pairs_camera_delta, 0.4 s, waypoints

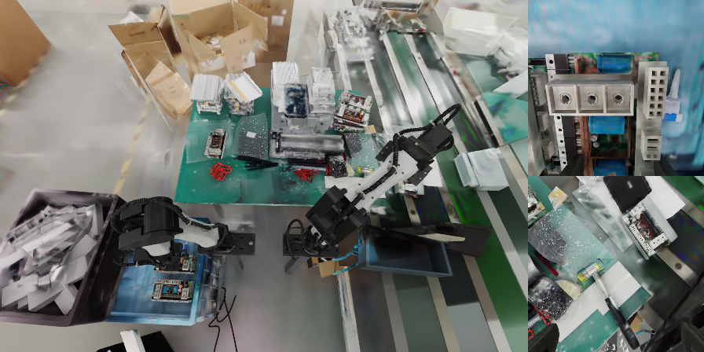R 437 -38 779, 37 3 93, 72 62 -30, 94. L -363 335 969, -21 45 87, 3 -89 46, 51. Camera 905, 2 -46 -89

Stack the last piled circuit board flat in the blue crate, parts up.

R: position x=+1 y=-1 z=+0 rotation rx=+0.2 ry=-0.3 rz=-0.3 grip=+1 | L: position x=-6 y=+4 z=+4 rotation rx=+0.1 ry=-0.4 rz=+0.1 grip=-41
